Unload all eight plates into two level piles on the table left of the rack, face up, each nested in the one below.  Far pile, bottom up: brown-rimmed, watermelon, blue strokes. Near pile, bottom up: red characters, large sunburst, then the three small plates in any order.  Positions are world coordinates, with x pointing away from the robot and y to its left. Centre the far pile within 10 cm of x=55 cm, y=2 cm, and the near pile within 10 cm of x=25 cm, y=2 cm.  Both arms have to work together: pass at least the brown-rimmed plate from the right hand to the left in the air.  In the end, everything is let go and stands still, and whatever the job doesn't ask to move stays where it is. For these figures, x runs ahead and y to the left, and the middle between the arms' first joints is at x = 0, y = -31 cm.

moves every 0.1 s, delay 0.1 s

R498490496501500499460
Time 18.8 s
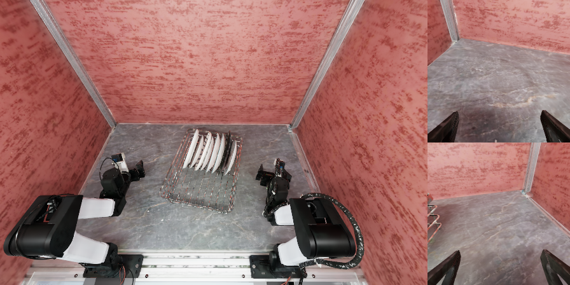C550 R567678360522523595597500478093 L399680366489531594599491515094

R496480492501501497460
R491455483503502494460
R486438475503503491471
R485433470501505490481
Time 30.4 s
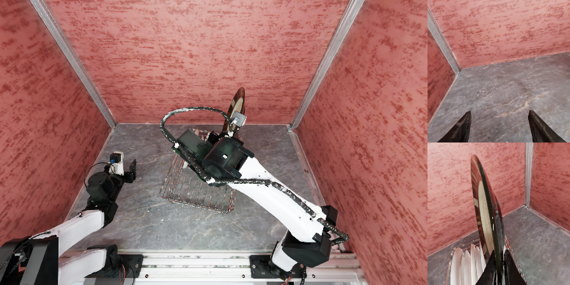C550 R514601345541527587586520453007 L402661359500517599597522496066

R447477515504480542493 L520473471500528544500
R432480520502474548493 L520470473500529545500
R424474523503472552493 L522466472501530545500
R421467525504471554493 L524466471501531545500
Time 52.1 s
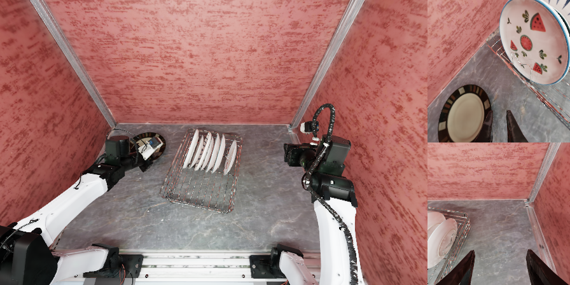C550 R571625351502546589600498499059 L439654364544556570564534432017

R498517494492500502500 L567496470462497470500
R498517494492500502500 L556506480471498478500
R498517494492500503500 L547509491480499484500
R498517494492500503500 L534506499489500490500
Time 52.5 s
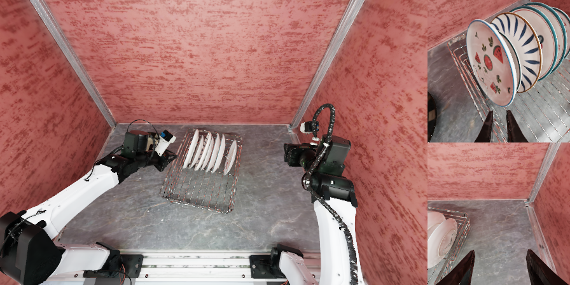C550 R571625351502546589600498499059 L457655359557563553571495430017

R499517494492500503500 L526500504496502494500
R498517494492500502500 L518490504501503495500
R497517494492500502500 L514484502503503496500
R497517494492500503500 L512484499503503496500
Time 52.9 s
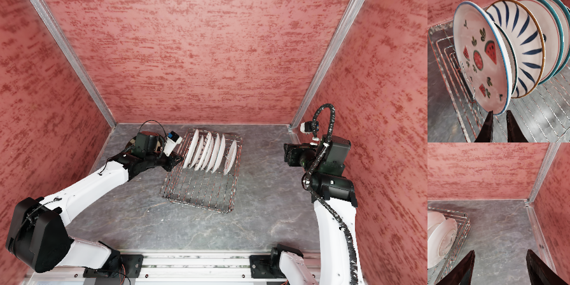C550 R571625351502546589600498499059 L462659360558565549573486433017

R499517494492500503500 L511485498503504497500
R499517494492500503500 L511486497503504497500
R498517494492500502500 L511487496502504498500
R497517494492500503500 L511487496502504498500
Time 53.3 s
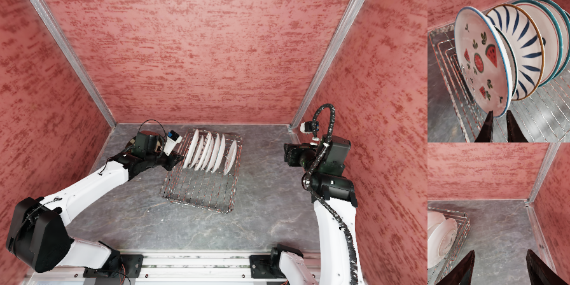C550 R571625351502546589600498499059 L463659361559564550573486433017

R498517494492500503500 L510488496502504498500
R498517494492500503500 L510488496502504498500
R498517494492500502500 L510488496502504498500
R498517494492500502500 L510488496502504498500
R498517494492500502500 L510488496502504498500
R498517494492500503500 L508489497502504498500
R498517494492500503500 L505492497501503498500
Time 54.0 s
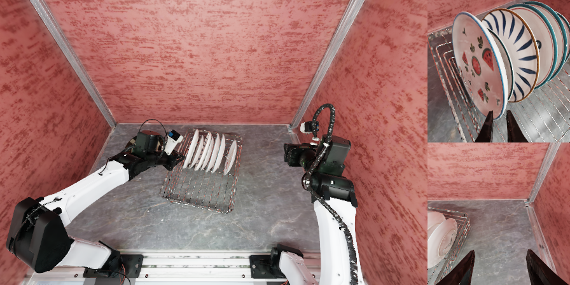C550 R571625351502546589600498499059 L464657360560563550572486432017

R498517494492500503500 L503495497
R498517494492500502500 L502497497
R497517494492500502500 L502497497
R498516494492500502500 L502497497
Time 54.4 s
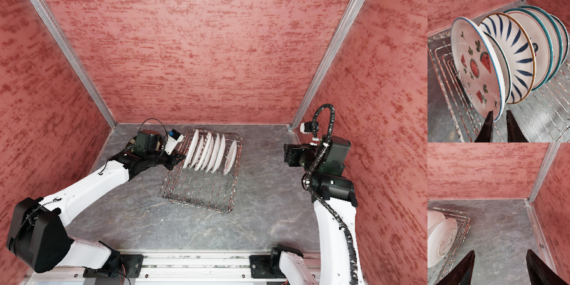C550 R570626351502547588600498499059 L465657360560562550571486431017

R499514494493500502500 L502497497
R499514495493500502500 L502497497
R499513495494500502500 L502497498
R498512495494500502500 L501497498
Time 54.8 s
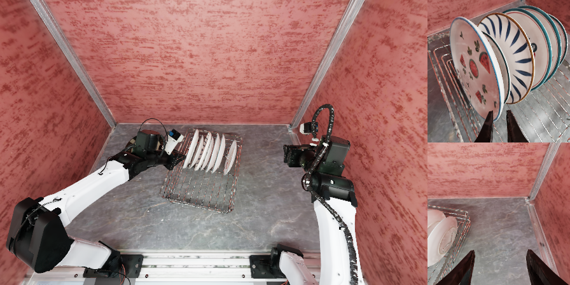C550 R570626351502548588600499499059 L465656360561562549571485431017

R498512495494500502500 L501497498
R498512495494500502500 L500498499
R498512495494500502500 L500497499
R499512495494500502500 L503500502501500500522
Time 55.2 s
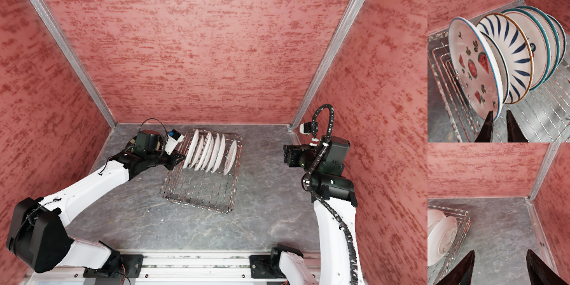C550 R570627351502549587600499499059 L465656360562562549570485431017

R499510496495500501500 L506503505501500500522
R499508497496500501500 L512507510501499500511
R499507497496500501500 L516512516
R499507497497500501500 L515515517500497501500
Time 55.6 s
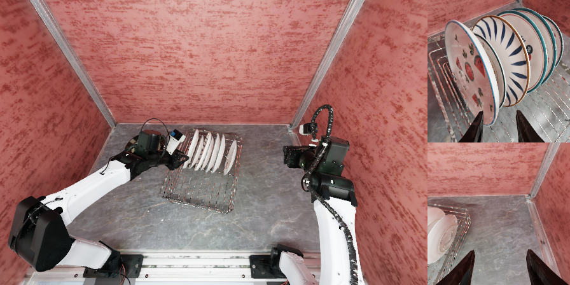C550 R570628350502550587600499499059 L468657361563561548569485429038

R499507497497500501500 L511514517500496501500
R499507498497500501500 L504507513501496501500
R499507498497500501500 L500502511502496501500
R499507498497500501500 L498501508502496501500
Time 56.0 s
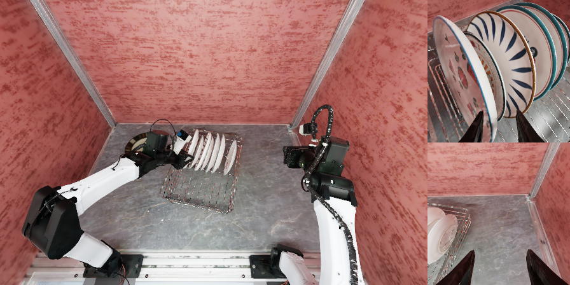C550 R570628350502550587600499499059 L472660363562562548569484430038

R499507497497500501500 L498502507501497501500
R499507498497500501500 L498503506501497501500
R499506498497500501500 L498503505
R500506497497500501500 L498503505
R500506497497500501500 L498503505
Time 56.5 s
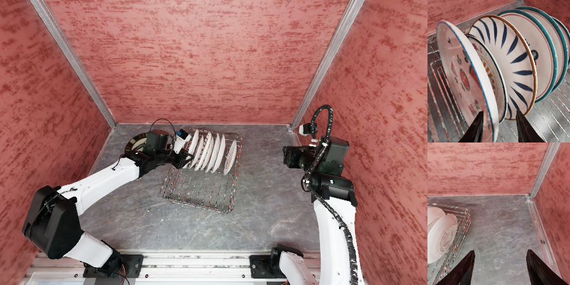C550 R570628350502550586600499499059 L472660364562561549570485430038

R499505498497500501500 L498504505
R499505498 L498504505
R499505498 L498504505
R499504498 L498504505
R499504498 L498504504
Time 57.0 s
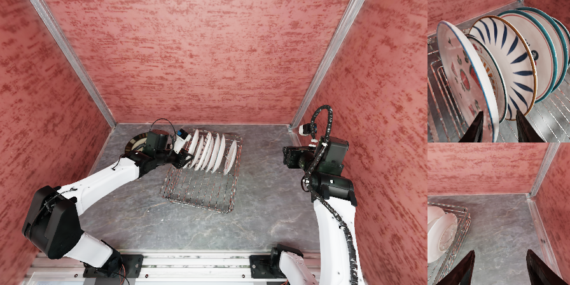C550 R570628350501551586600499499059 L472660364562561549570485430038

R499504498 L498504504
R499504498 L499504503
R499504498 L499504503
R499504498 L499504503
R499504498 L499504503
R499504498 L499504503
R499504498 L499504503
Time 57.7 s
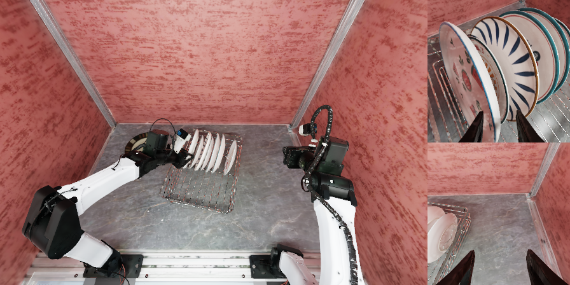C550 R570628350501551586600499499059 L472660365561561550571485431038

R499504498 L499503502
R499504498
R499504498
R499504498
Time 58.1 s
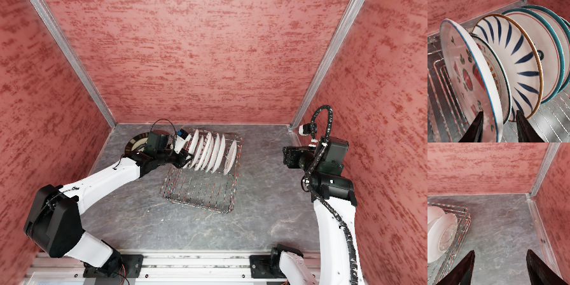C550 R570629350501551586600499499059 L472661365561562550572486432038

R499503498
R500503498
R500502499
R499502499 L498499499500500500462
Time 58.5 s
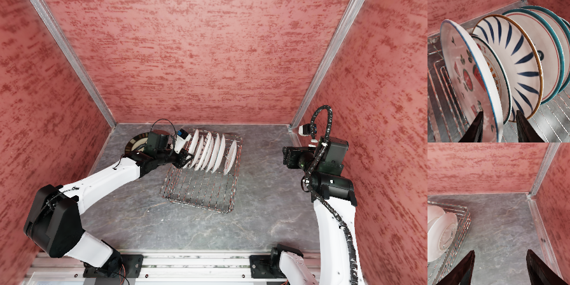C550 R570629350501552586600500499059 L472661365561561551572486432038

R499502499 L497497498499500500462
R499502499 L497498498499500500485
R500502499 L498497497500501500492
R499502499 L498497497500502501492
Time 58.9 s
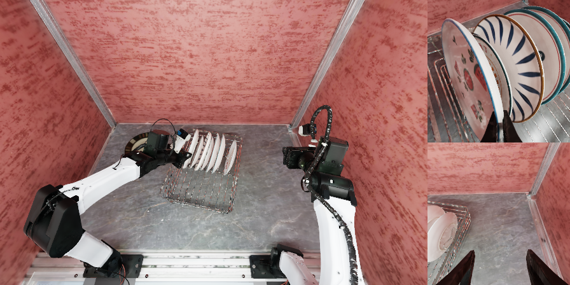C550 R570629350501552586600500499059 L471661365560562551572485433009

R499502499 L498497497500502501492
R499502499 L500481502506503497492
R500502499 L503465506511503493492
R500502499 L502450508513505487492
R500502499 L500435510516506481492
R499502499 L501425508516506479492
R499502499 L504416505516506480492
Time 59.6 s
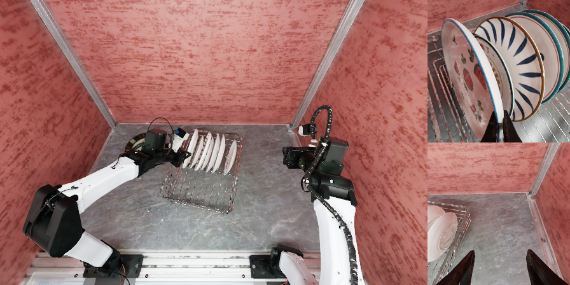C550 R570629350501552586600500499059 L470660366563560549571479433009

R499502499 L510398499521506482492
R500502499 L514380495526506484492
R500502499 L512361484535507486492
R500502499 L508353473542508488492
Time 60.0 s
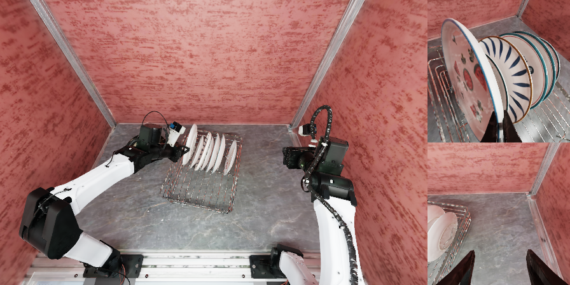C550 R570629350501552585600500499059 L470649367568554550570474433009

L495369467545509497492
L481389468545508505492
L458431486540507519492
L441467502535505530492
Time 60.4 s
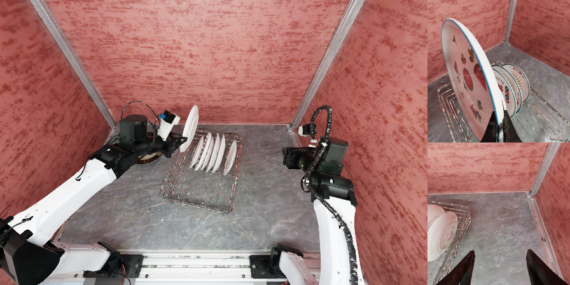C550 R570629350501552585600500499059 L470624358572540556563494423009

L426495517530503540492
L422510521526503545492
L426513523525507547492
L430514528526509547492
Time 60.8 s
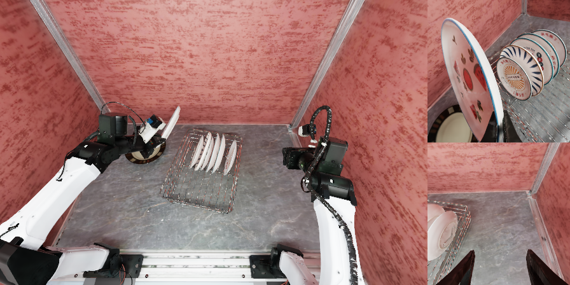C550 R570630350501553585600500499059 L449630362557554562561523424009

L434517534527512545492
L437520539528514543492
L441526543528515542492
L443528549528516541492
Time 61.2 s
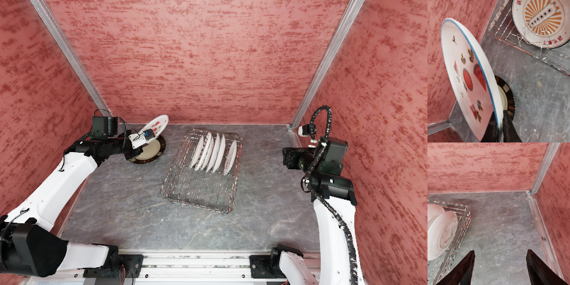C550 R570630350501553585600500499059 L424648369533570564535553423009

L444524552530516540492
L444516556532516539492
L454509552532513532492
L465504548531511527492
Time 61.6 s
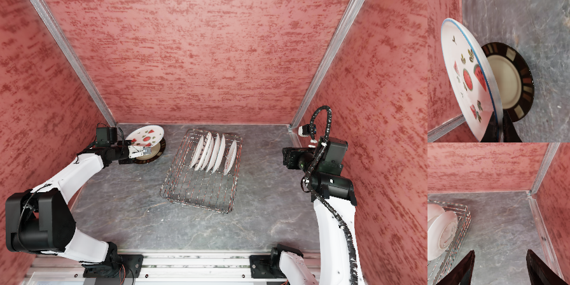C550 R570630350501553585600500499059 L406671378517574565504565424009

L480499540529509518492
L490496535526507511492
L495488531524505506492
L496482529523503504492
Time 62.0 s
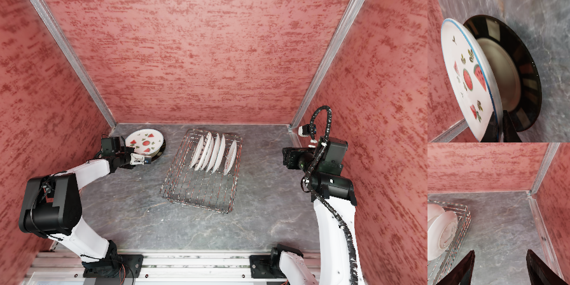C550 R570630350501553585600500499059 L400686382511572569487570429009

L497483521518501501492
L497488514512499499492
L497498503505497497492
L498509494498496495492
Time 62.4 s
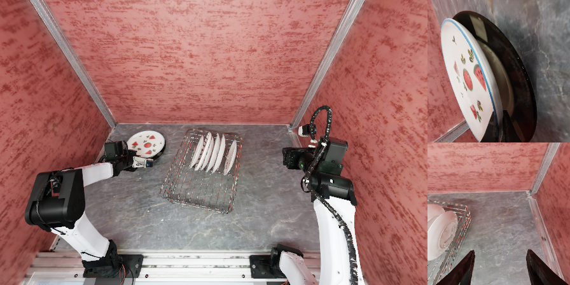C550 R570630350501553585600500499059 L400691383511570571486571431009

L498509494498496495492
L498507495498497496492
L498506495498498497492
L497505495498498498492
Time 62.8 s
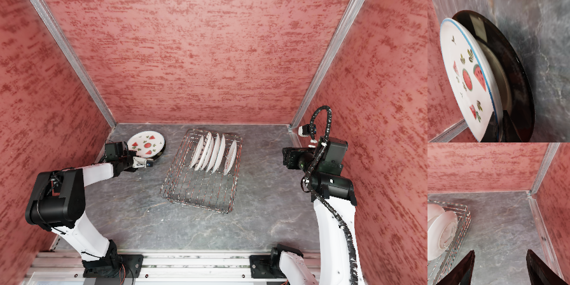C550 R570630350501553585600500499059 L400692383511570571489571431009

L498505495498498498492
L497506495498498498492
L497506495498498498492
L498506495498498498492
L497505495498498498492
L497505495498498498492
L497505496498498498492
L497505495498498498492
L498506495498498498492
L498505495498498498492
L497505495498498498492
L498505495498498498492
L497505495498498498492
L497505495498498498492
L498505495498498498492
L498505495498498498492
L498505495498498498492
L497506495498498498492
L497505495498498498492
L498505495498498498492
L498505496498498498492
L502506494497500497514
L507507493496502496508
L507507493496502496506
L506503495498502496500
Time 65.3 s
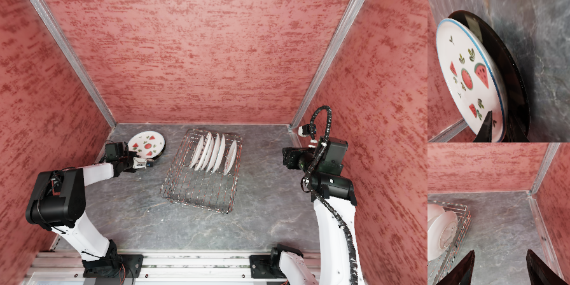C550 R570630350501553585600500499059 L400693382511572569490570429018

L506498495500502497500
L505497493500502497500
L505495486500502496500
L505494480499503496500
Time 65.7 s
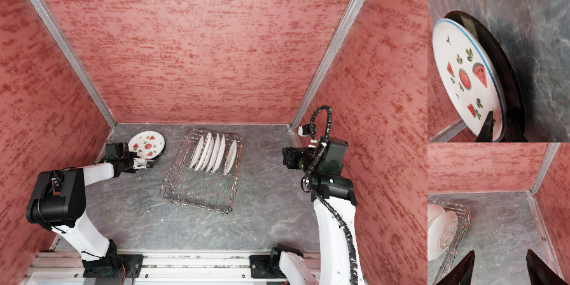C550 R570630350501553585600500499059 L400694382511572569490569429017

L504486473499503496500
L503480470498502496500
L511467469496499492500
L521458468493497488500
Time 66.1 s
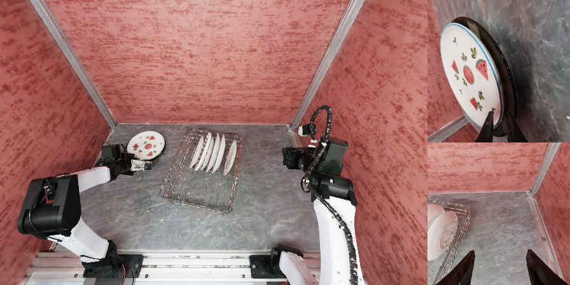C550 R570630350501553585600500499059 L400690378512571569491570430017

L539453467488491479500
L554449469483487471500
L566450469480483466500
L568455465477480463500
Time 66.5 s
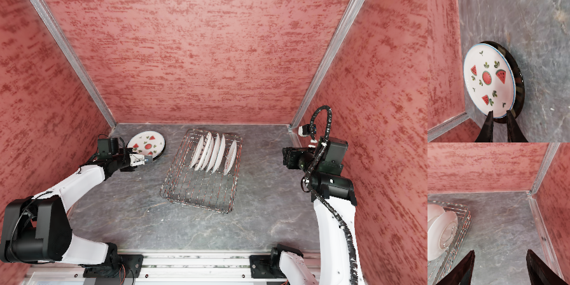C550 R570630350501553585600500499059 L408674372517571569504569428017

L571469459474480463500
L573478458472480464500
L576484458473481464500
L577485460474481465500
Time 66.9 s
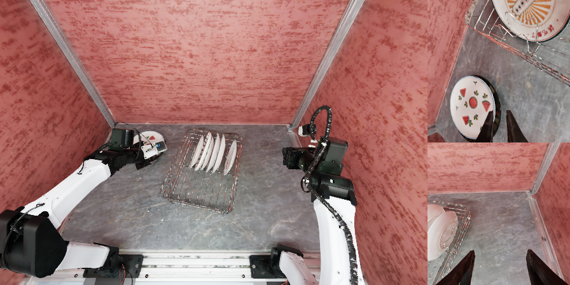C550 R570630350501553585600500499059 L435660365534574559539546420017

L578484463475481465500
L578479467477481465500
L572482475480483468500
L567487484482484472500
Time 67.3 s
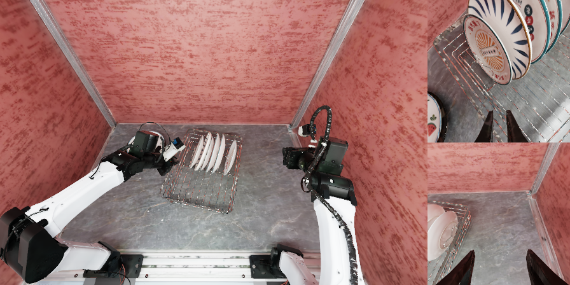C550 R570630350501553585600500499059 L462656353549572548560512421017

L552496501489487479500
L540502515495489486500
L524500521501491492500
L515495523505493495500
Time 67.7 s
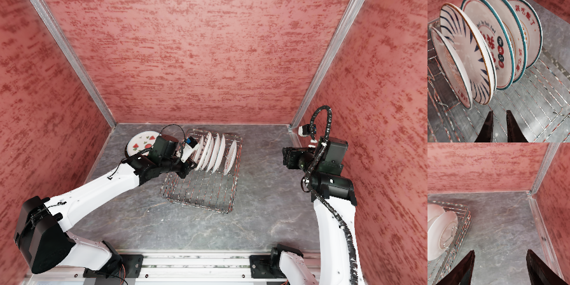C550 R570630350501553585600500499059 L478657350558569544567491426017

L508489517506495496500
L504487511505497497500
L503489505503499498500
L502492503
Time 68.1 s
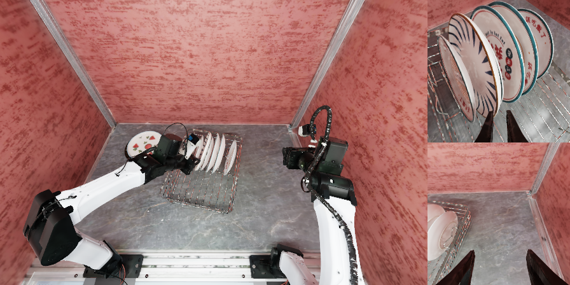C550 R570630350501553585600500499059 L481658356557566549572490431017

L502494502
L502494502
L502494502
L502494502
L501496501
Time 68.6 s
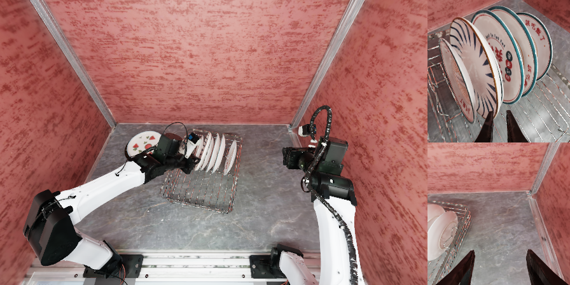C550 R570630350501553585600500499059 L481657356557565550572490431017

L501496501
L501496501
L501496501
L501497501
L501497501
L501497501
L501497501
L501497501
L501498501
L501497501
L501498500
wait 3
L503501503501500500512
L506504506501500500512
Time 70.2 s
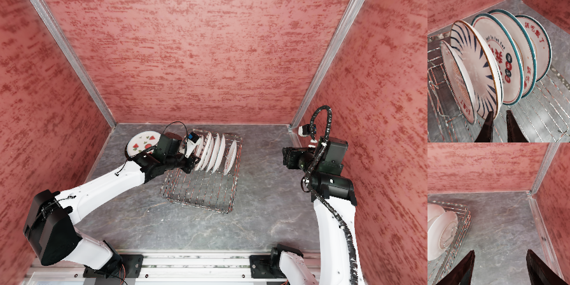C550 R570630350501553585600500499059 L481656357557565550572490431019

L511510510501500500506
L515514513
L515512513
L513508512
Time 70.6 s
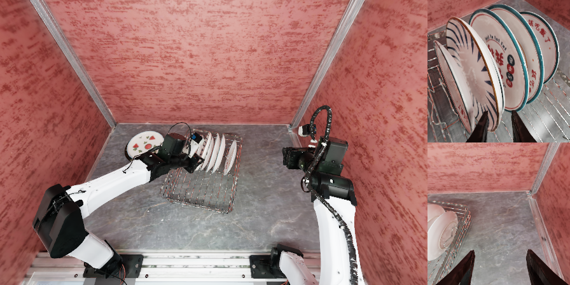C550 R570630350501553585600500499059 L484661359557566550572490431028

L508501508
L504496504
L502495502
L502496501
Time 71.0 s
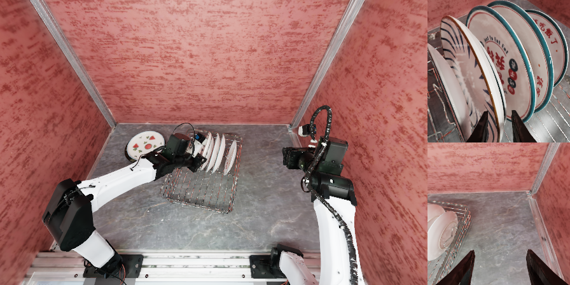C550 R570630350501553585600500499059 L486663362557565550572491431028

L501496501
L501497501
L501497500
L501497500
L501498500
L501498500
L501497500
L501498500
L501498500
L501498500
L501498500
L501498500
L501498500
L501498500
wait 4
L499499500500499500473
L498498500500499500473
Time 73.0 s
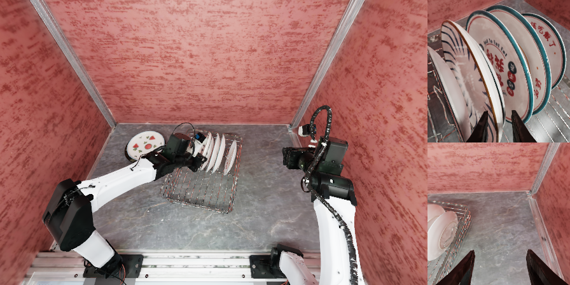C550 R570630350501553585600500499059 L487662362557564551572491431019

L498498500500499500490
L498499500500500500493
L500482504505501495493
L503465509510501490493
L502450511512502484493
L502435512515503477493
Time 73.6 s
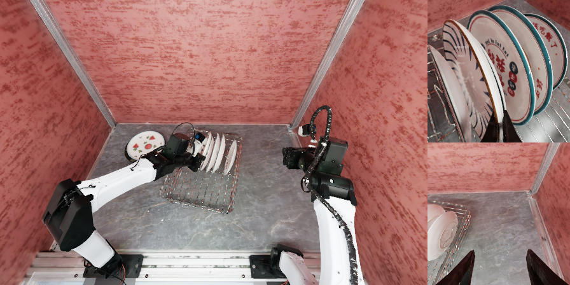C550 R570630350501553585600500499059 L487662362557564551573490432008

L501427511515504474493
L501421508515505473493
L506408503517505476493
L510398498518505479493
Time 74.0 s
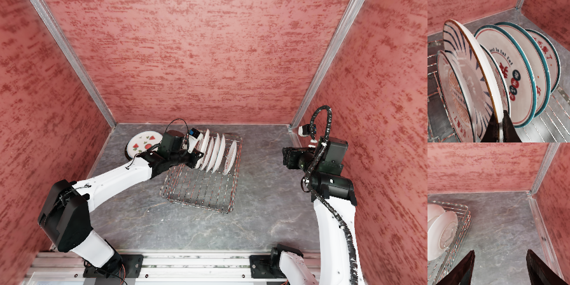C550 R570630350501553585600500499059 L485658364563558551572480434008

L514381491524506482493
L516365486530506483493
L513353474535507485493
L508350465538506487493
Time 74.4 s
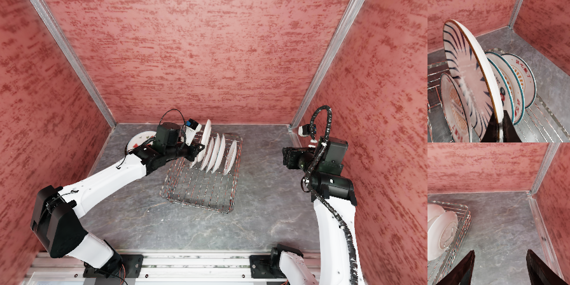C550 R570630350501553585600500499059 L488641363569549554569478431008

L494361466537506493493
L482376470536505498493
L460410486533505511493
L442442499531504523493
